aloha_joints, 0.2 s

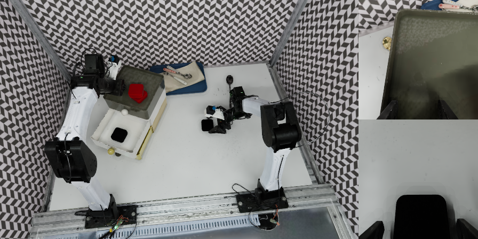R joints 4 115 69 -35 -47 -78, 364 -150 27, 4 73 -68, 100 -6 -2, 81. L joints -5 105 102 -50 9 13, 481 243 221, 58 -21 -79, -35 -94 -1, 43. Camera -116 29 942, 49 -3 -87, -9 -100 -2
[-0.086, 1.828, 1.784, -0.868, 0.165, 0.228, 0.45, 0.077, 2.013, 1.205, -0.602, -0.825, -1.354, 0.85]

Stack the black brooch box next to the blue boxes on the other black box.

[-0.086, 1.861, 1.762, -0.893, 0.156, 0.234, 0.47, 0.096, 2.033, 1.198, -0.561, -0.818, -1.333, 0.86]
